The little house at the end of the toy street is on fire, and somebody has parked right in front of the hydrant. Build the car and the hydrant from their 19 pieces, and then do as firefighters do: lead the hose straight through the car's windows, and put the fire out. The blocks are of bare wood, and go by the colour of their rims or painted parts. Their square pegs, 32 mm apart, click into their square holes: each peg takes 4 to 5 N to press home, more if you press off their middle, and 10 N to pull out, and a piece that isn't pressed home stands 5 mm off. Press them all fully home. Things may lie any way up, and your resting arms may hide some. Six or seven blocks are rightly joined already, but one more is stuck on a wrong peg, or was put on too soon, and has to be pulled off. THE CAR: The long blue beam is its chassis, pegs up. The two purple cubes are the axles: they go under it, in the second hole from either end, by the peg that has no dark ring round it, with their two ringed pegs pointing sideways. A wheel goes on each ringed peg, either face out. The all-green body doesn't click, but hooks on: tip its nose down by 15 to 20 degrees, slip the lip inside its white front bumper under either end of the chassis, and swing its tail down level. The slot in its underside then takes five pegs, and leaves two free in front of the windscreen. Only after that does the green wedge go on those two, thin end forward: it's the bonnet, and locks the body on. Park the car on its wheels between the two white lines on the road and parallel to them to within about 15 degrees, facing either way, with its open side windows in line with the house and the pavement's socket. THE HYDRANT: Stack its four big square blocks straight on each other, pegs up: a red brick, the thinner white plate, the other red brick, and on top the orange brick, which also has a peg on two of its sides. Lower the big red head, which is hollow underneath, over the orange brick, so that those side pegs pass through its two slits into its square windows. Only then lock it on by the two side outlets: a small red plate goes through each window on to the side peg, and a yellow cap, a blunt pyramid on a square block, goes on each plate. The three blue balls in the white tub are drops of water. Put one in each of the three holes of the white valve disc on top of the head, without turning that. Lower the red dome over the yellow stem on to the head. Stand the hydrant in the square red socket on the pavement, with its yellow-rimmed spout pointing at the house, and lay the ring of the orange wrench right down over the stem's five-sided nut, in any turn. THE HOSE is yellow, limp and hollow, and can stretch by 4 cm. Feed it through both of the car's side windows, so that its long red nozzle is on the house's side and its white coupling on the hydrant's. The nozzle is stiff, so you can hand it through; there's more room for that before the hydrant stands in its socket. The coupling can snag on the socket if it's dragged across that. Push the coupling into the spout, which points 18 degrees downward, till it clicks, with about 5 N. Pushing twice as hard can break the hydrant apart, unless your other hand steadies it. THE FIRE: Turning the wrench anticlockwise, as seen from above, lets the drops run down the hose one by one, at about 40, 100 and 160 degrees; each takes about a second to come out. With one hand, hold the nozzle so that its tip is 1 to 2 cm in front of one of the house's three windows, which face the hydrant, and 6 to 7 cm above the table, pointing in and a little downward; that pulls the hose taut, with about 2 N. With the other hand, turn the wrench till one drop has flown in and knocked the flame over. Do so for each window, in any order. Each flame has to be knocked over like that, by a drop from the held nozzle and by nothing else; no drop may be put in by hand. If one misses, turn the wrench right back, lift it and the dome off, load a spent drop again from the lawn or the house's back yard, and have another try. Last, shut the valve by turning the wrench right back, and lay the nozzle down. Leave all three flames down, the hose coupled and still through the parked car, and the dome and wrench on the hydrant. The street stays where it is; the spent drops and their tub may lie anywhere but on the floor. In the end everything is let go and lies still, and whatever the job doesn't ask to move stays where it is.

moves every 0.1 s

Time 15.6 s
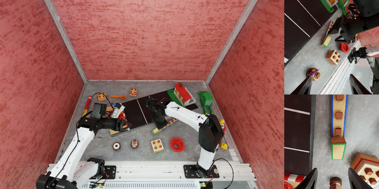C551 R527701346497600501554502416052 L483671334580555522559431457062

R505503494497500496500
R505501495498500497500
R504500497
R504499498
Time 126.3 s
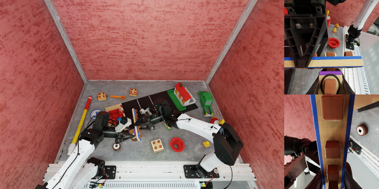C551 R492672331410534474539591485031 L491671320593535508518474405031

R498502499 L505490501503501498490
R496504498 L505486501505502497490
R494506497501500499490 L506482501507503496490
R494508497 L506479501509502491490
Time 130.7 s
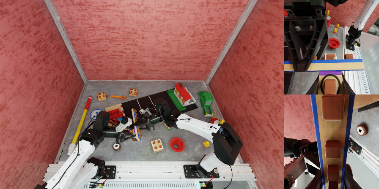C551 R491672330410534474539591485031 L492671320593535508518474405031

R502497499 L500502498
R501497499 L500503498
R501497499 L499503498
R501497499 L499503498
R501497499 L499503498499500501516
R502497499 L499503498499500501516
R502497500 L500503498499500501515
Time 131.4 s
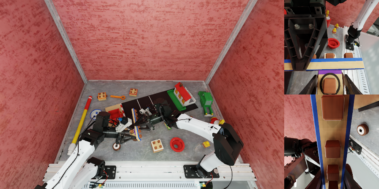C551 R491672330410534474539591485031 L492671320594535508518473405045

R501499500 L500502500
L500502501
R501502500 L499502502
R501502500 L499502502
R501502500 L499502501
R501502500 L500502501
R501503500 L500502501
R501502500 L499502501
L499502502
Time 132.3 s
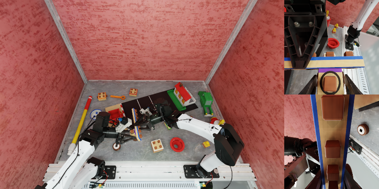C551 R492671330409534474538591485031 L492671319594535508518473405046

L499502502
L500502501
L500502501
L500502501
L499502502
L499502502
L499502502
L500502502
L500502501
L500502502
L499502502
L499502502
L499502502
L500501502
L500501502
L500501502
L499501502
L499501502
L499501502
R509501501503500496490 L489497501
R519501502506501491490 L478493500501498502500
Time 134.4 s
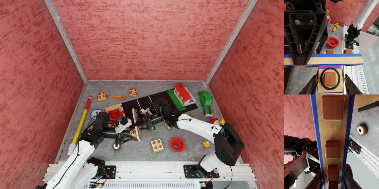C551 R493673330410536474540591486031 L490672320593536509519472406046

R531500502509502486490 L470492499502496508500
R537495503513503484490 L469492495503497513500
R541495503515503481490 L470507490502498519500
R544500502515503479490 L470522489501497523500
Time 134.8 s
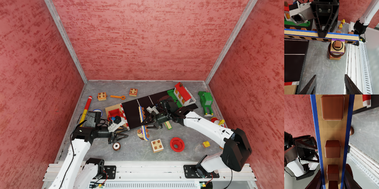C551 R504670332415549481550586495031 L481669320588544516528480406046

R545505501514503476490 L471535489500497526526
R547508501513503475490 L471537492500497528526
R548507501513503475490 L471537495500498529514
R548505501514503476490 L470538496500498529500
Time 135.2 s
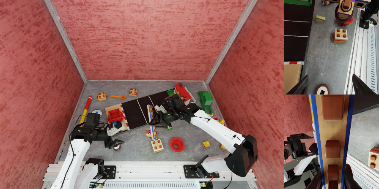C551 R516671333426566491566575504031 L474679318575564518534486407071

R547504501513503476490 L470538496499500530500
R546503501513502477490 L470539495498501530500
R542502502512502479490 L471538495497503529500
R540502502511502480490 L470537496497504529500
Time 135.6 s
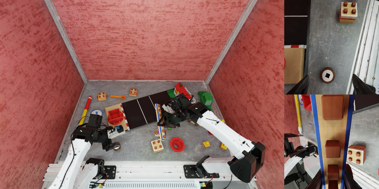C551 R528672333439579502579561512031 L467689317556581517534495406071

R534501502509502482490 L471535497496504527500
R529499503508502485490 L473531497496505525500
R523499503506502488490 L478523497497504520500
R516498502504502491490 L481518498498504517500
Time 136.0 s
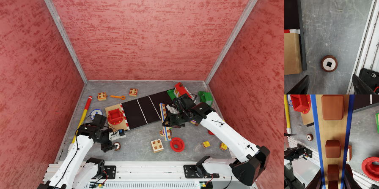C551 R535673334448585507585551515031 L461697316539592510530498405071

R511497501503502494490 L484516499498503514500
R507496502502502496490 L486515499498503513500
R506496502502502497490 L489511499499502510500
R505496501502502497490 L492510500499501508500
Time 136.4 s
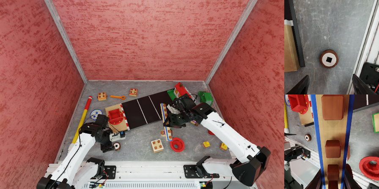C551 R536673334449586508586549516031 L459701315530595506527498404071

R505496501502502497490 L493510501500501506500
R505496501502502497490 L494512501499501505500
R505497501501502497490 L495512500499500505500
R504498501501501497490 L496509501500500505500
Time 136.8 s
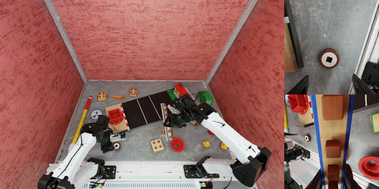C551 R537673334450586509586548516031 L458704315528596505526498404071

R504497501501501497490 L496506501500500504500
R503497501 L496503501500499503500
R502497501 L496503500499499503500
R502497501 L496503499499499503500
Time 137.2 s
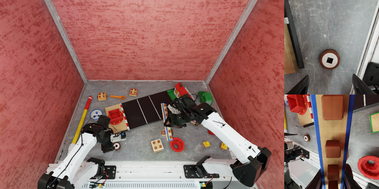C551 R537673334451586510587548516031 L458704316528596506525499403071

R502497501 L495503499499499503500
R502497502 L495503499499499503500
R502497501 L495503499499499503500
R502497501 L496503499499499503500
R502497501 L496503499499499503500
R502497501 L496502499
R502497501 L497502499
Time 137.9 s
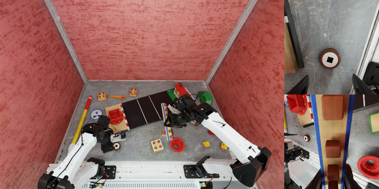C551 R537673334451587510587547516031 L458705316527596506525499403071

R502497501 L497502499
L497502499
L497502499
L497502499
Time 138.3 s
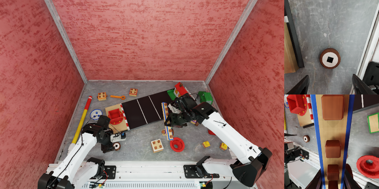C551 R538672334452587511587546515031 L458705316526596506525499403071

L497502499
L498501499
hold
hold
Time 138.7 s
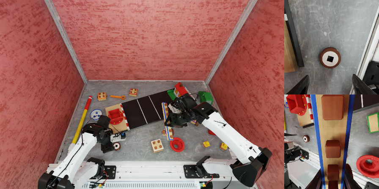C551 R538672334452587511587546515031 L457705316525597506525499403071

hold
hold
L501506500
L503511501500502500500
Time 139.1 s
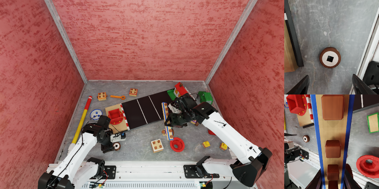C551 R538672334452587511587546515031 L457706315525597505526498403071

L505519502
L506522505
L505515507503501499500
L506513509504501499500
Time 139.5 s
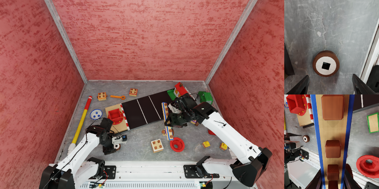C551 R538672334452587511587546515031 L458712315524597502524497403071

L506511509504500499500
L506512507
L504510506
L504508507
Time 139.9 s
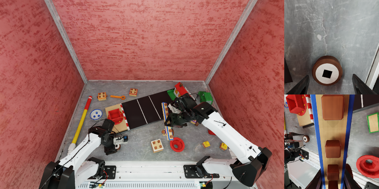C551 R538672334452587511587546515031 L460716315524597503523497403071

L504508506
L503506505
L503506505
L503506505
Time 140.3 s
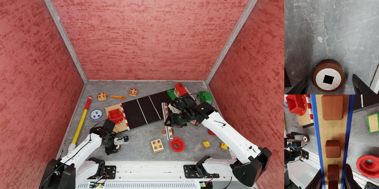C551 R538672334452587511587546515031 L460718316524597504524498403071

L503505504
L502503503
L502501503
L501500503
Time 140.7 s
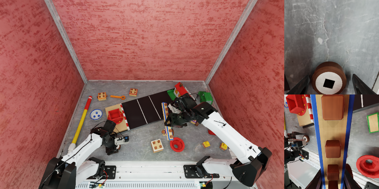C551 R538672334452587511587546515031 L461720316525597504524498403071

L501500502
L501500502
L501500502
L501500502
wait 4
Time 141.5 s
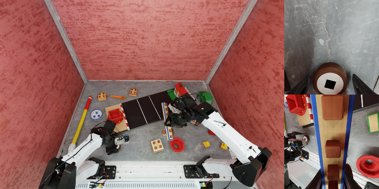C551 R538672334452587511587546515031 L461719317525597505524499403071

hold
hold
L500501500
L500501501
hold
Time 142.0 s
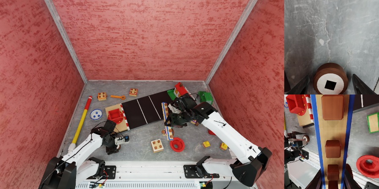C551 R538672334452587511587546515031 L461720317525597505524499403071

L500500500
hold
L500498500
L500498500
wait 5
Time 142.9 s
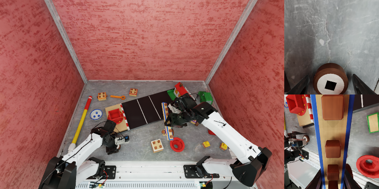C551 R538672334452587511587546515031 L461720317525597505524499403071

hold
hold
hold
L500499500500500500460
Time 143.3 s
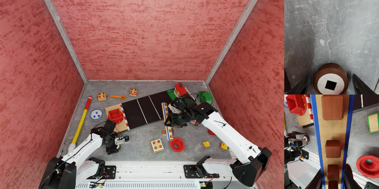C551 R538672334452587511587546515031 L461720317525597506524499403062

L500499501500500500460
L500499501500500500460
L500499501500500500460
L500499501501500500460
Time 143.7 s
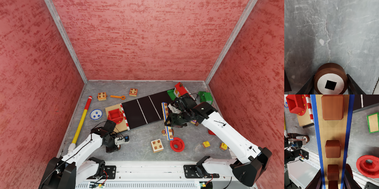C551 R538672334452587511587546515031 L461720317525597505524499403051

L500499501501501500460
hold
hold
hold
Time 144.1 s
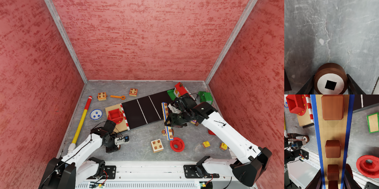C551 R538672334452587511587546515031 L461720317525597506524499403051

hold
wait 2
R510508499499498497490 L500487501501500499490
R521515498499496495490 L500475501502499499490
R532523496498494492490 L513466502508498496490
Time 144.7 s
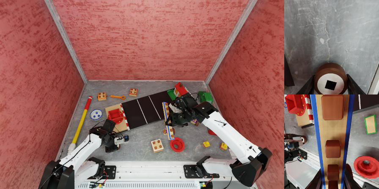C551 R541673336454588511588544517031 L461715317525596508523502403051

R539530491496492489490 L524465500512497494490
R530526488496492491490 L522477497509496495490
R527522487497491492490 L525484500508492494490
R526521488497491492490 L531486504509490492490
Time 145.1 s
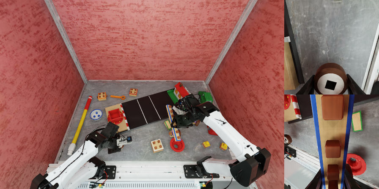C551 R550679335460591507590538521031 L469708315531593518521512403051

R526520488497493492490 L536486506510491491490
R525520488497493492490 L539485510511489487490
R524519487497493493490 L541484513513487484490
R521517488497494494490 L538486513512488484490
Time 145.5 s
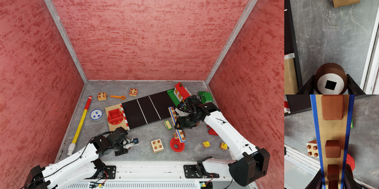C551 R556684335465594505591532526031 L481705314538588527523519405051

R520515488497495494490 L540485512511489482490
R518514488497495494490 L543483514511488480490
R516512488496496495490 L539484514510489481490
R512510488496497496490 L543482512509491479490
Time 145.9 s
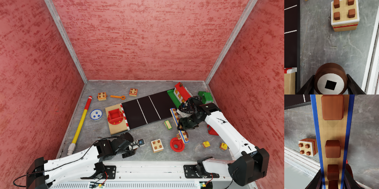C551 R560686335469595504591529529031 L491702314548581535529523407051

R507508488496498497490 L545480513508491476490
R505507488496499498490 L539482512507492479490
R505507488496500498490 L543478510507493476490
R504507488496500499490 L546476510506494473490
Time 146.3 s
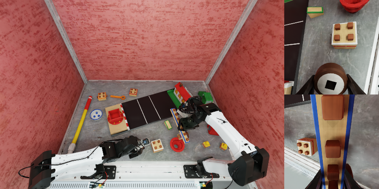C551 R561686335470595504591528530031 L503700315559570541536523410051

R504506489496500499490 L539479509505495476490
R504506489496500499490 L541476509504496474490
R504505489496500499490 L546471508504496471490
R504505489496500499490 L538474507503497475490
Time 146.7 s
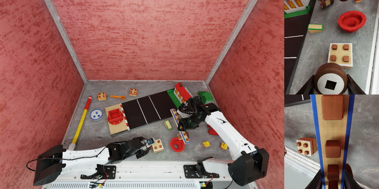C551 R561687334470595504591528530031 L514699315569558543541518410051

R504505490496500499490 L540473506502498473490
R504505489496500499490 L542469506501498470490
R504505490496500499490 L548469504499500467490
R504505489496500499490 L549467502498502465490
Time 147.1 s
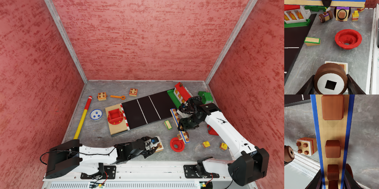C551 R561687334470595504591528531031 L523697316577547544544511411051

R504505489496500499490 L547462502497503464490
R504505489496500499490 L545459500497504463490
R504505489496500499490 L534459500498503469490
R504505489496500499490 L533456500498504470490
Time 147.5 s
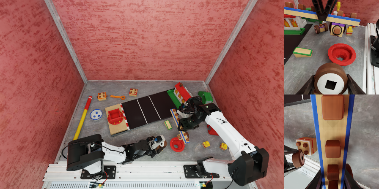C551 R561687334470595503591528531031 L535697316587531540543497410051

R503504491497500499490 L531455500498504471490
R502502494 L527461500498504475490
R501500496 L522469500498503479490
R500500498 L519471501498503481490
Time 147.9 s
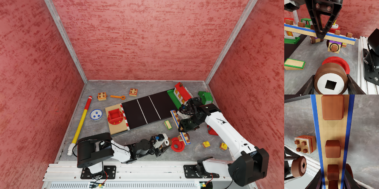C551 R562688333471596501591528530031 L541692316591519537539488409051

R500500498 L518473502499503483490
R500500498 L513477501499502486490
R500500498 L511480501500501488490
R500500498 L511482502500501490490
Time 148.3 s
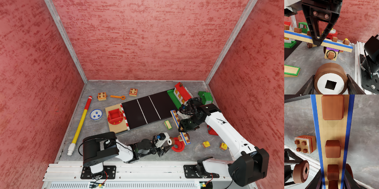C551 R562688333471596501591528530031 L546690317593513534536484408051

R500500498 L512485504501500491490
L512486504501500492490
L510487503501500492490
L507487503501500492490
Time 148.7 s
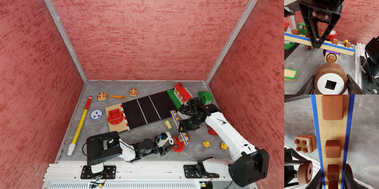C551 R562688332471596501591528530031 L548690317593512534536483408051

L505486502501500492490
L504486502501500493490
L503485502501500493490
L503485502501500493490
L503485502501500493490
L503485502501500493490
